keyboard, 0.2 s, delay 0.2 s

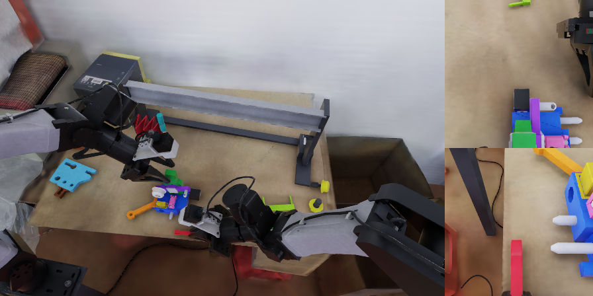R -68 656 216, -82 56 10, 12 0 99, 7. L -130 555 329, 71 70 -9, -14 2 -99, 40. Camera 673, 0 81 58, 100 0 0

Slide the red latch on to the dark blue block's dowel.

R> x7 L> x1
